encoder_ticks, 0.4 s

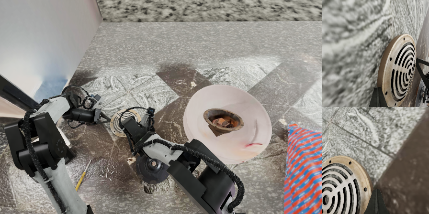R joints 46 121 71 -2 26 60, 398 77 14, 70 9 -71, -24 -90 -35, 0. L joints 19 136 99 -63 46 30, 426 248 12, 12 -72 -68, -16 -69 70, 0. Camera 96 -11 698, 51 -1 -86, -1 -100 0
2573,3427,2859,2022,2347,2730,0,2263,3593,3173,1331,2575,2385,0

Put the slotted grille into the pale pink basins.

2626,3382,2813,2112,2345,3030,18,2232,3604,3159,1302,2558,2375,0
